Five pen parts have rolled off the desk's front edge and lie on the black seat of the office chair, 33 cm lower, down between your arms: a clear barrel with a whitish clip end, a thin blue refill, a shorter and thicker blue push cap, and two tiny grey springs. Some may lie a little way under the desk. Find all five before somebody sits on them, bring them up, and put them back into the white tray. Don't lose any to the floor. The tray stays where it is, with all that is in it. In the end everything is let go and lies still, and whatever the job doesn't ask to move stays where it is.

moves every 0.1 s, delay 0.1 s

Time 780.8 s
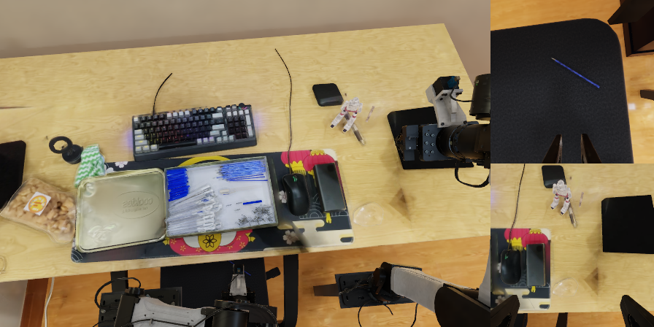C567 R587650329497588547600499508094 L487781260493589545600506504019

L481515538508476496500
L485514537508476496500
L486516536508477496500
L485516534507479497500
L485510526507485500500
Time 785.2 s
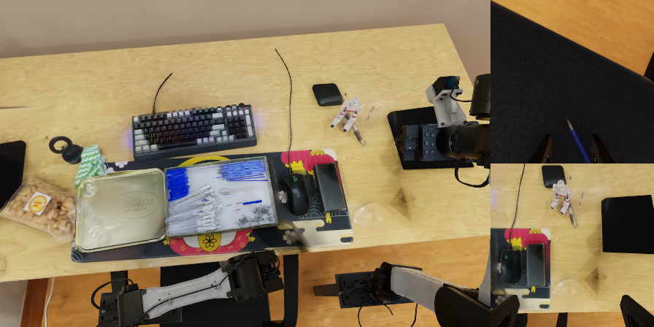C567 R587650329497588547600499508094 L479805280480587545585493552037

L497508500
L496507500
L496507500
L495507500
L495507500
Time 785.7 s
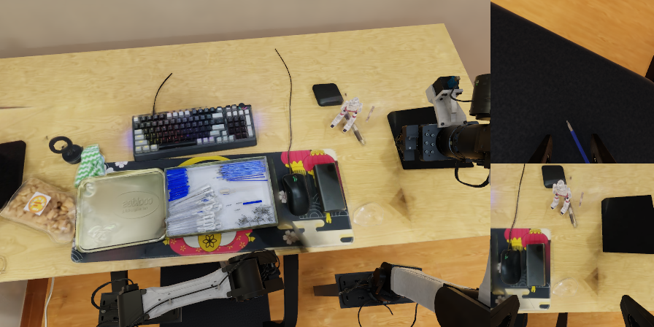C567 R587650329497588547600499508094 L479805280479587545585493552037

L496507500
L496507500
L496507500
L496507500
L496507500
L496507500
L496507500
L496507500
L496507500500500500495
L496507500500500500495
L496507500500500500492
L496507500500500499492
L497507500500500499492
L499507500501500498492
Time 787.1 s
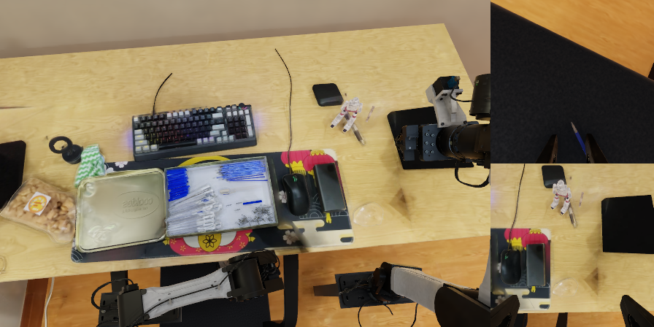C567 R587650329497588547600499508094 L478805280478586545585495552026

L500506500501500498492
L501506501501500498492
L502506501501500497492
L503506501501500497493
L504506502501500496494
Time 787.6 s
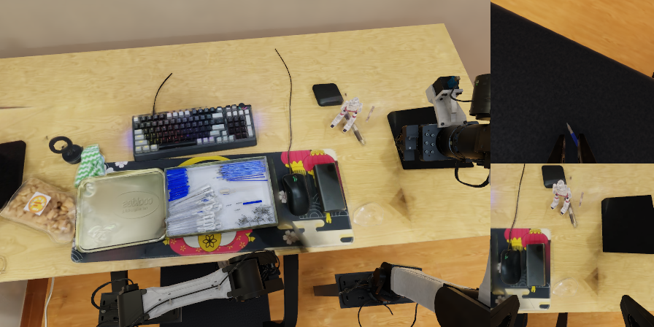C567 R587650329497588547600499508094 L476805280476586545585497552012

L506506502501500496495
L507506502501500496495
L508506502501500495500
L510506503501500495500
L510506503501500495500
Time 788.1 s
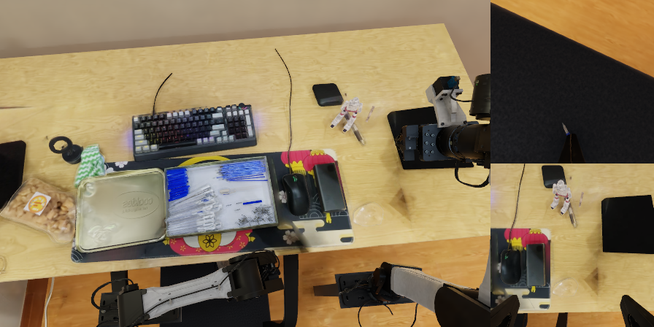C567 R587650329497588547600499508094 L475805280475586544585498552000

L510506503501500495500
L510506503501500494500
L510506503501500494500
L510505502501499494500
L510506502501499494500
L510506502501500495500
L510506502501500495500
L510506503501500495500
L510506502501500495500
L510506502501500495500
L510506502501500495500
L510506502501500495500
L509506502501500495500
L510506502501500495500
L510502502501500495537
L510498502501500495537
L506493500500500496523
L499489496497499498500
L499484495496499499500
L502480497497499499500
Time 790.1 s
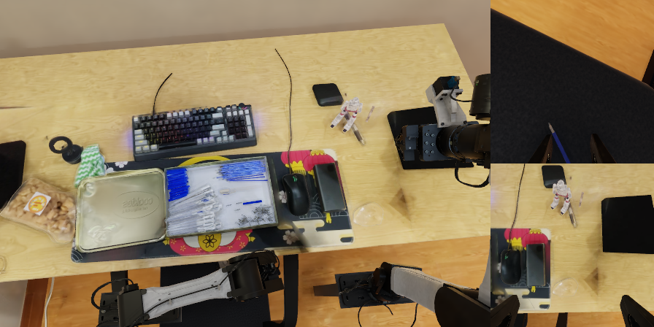C567 R587650329497588547600499508094 L477804281479585547585492552037

L510484501
L513490503
L510495502499500500500
L508496502
L503496501
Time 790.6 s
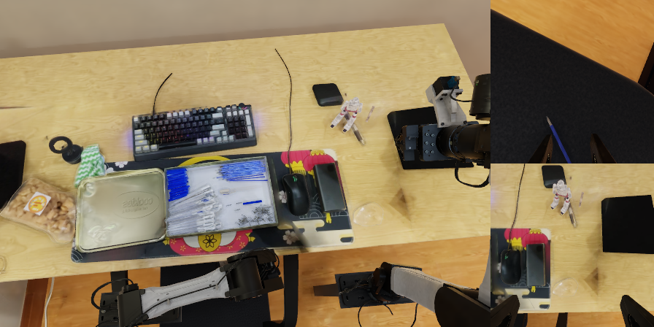C567 R587650329497588547600499508094 L479802281481586547585491552037

L500496500
L499496499
L499496499
L498496499
L498496499
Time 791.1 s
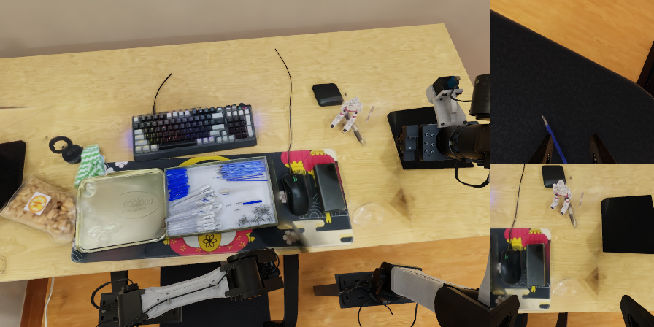C567 R587650329497588547600499508094 L480802282480586547585491552037

L498496499
L499496499
L499496499
L500496499
L501496500
L501496500
L501496500
L500496497498500501500
L500496493496499500500
L499500489495497500500
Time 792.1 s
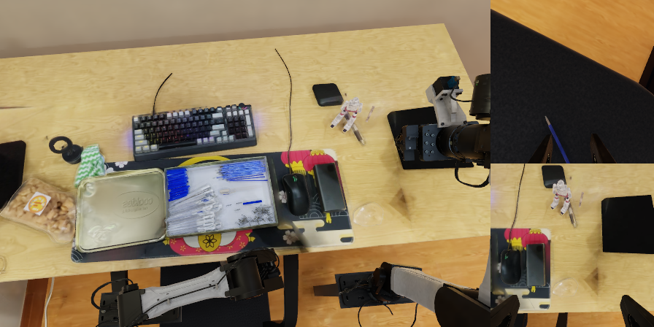C567 R587650329497588547600499508094 L479802281480587546585492553037

L499503487494496500500
L499502488495496500500
L498505492496497501500
L498507494498498501500
L497509495
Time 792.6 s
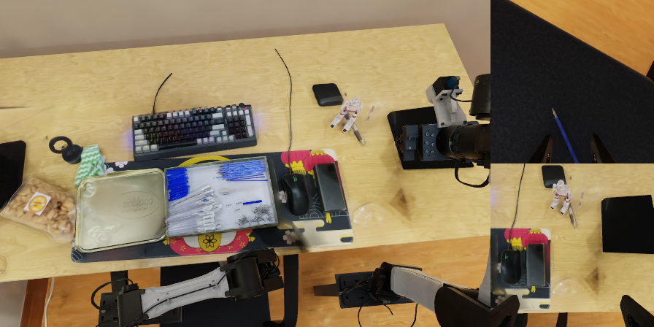C567 R587650329497588547600499508094 L480803279479589541582494556037

L493508494499500503500
L491508494498500503500
L492508495498500503500
L492508495499500503500
L491508495499501503500
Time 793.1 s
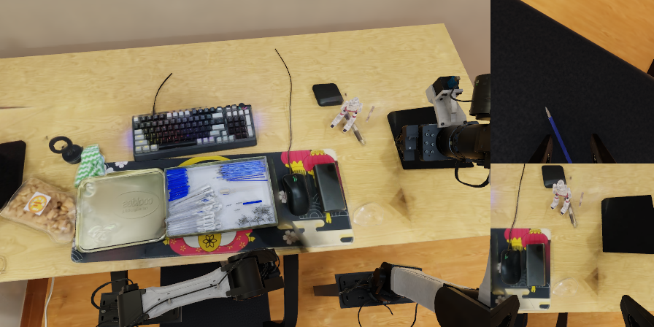C567 R587650329497588547600499508094 L480805279479589540582493557037

L491508495
L491508495
L491507495
L492507495
L492507495
L491507495
L491507495
L492507495
L491507495
L492507495
L492507495
L492507495
L492507495
L491508494
L490509493
L490509493
L489510493
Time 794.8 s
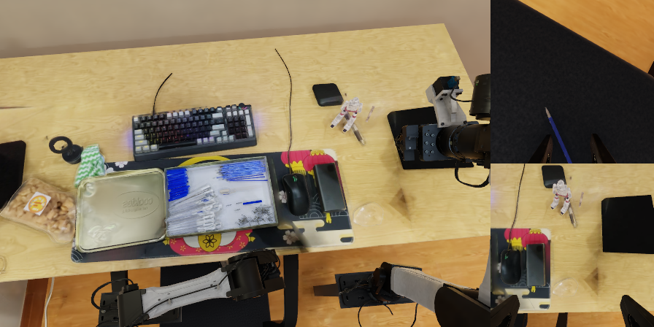C567 R587650329497588547600499508094 L480805279479589541582494556037

L488510493
L488510493
L488510493
L488510493
L489510493
L489510493
L488510493498499502500
L488510493
L489510493497499501500
L488510493497499501500
L488510493497499501500
L489510492
L490510492
L490510492
L490510493
L490510493497499501495
L490510493497499501495
L490510492497500501492
L491510493498500501492
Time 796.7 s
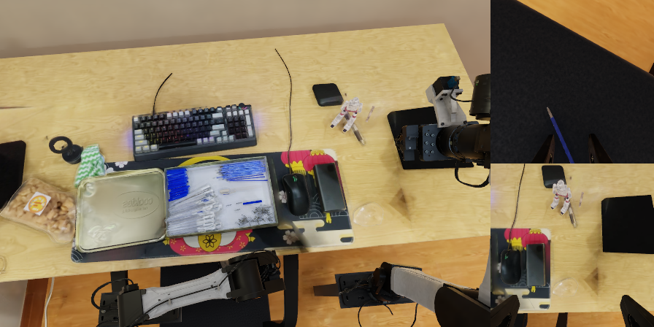C567 R587650329497588547600499508094 L480805279478588541583495556032

L491510493498500500492
L493510494498499500492
L494509495498499499492
L495509495498499499492
L496509495498499498492
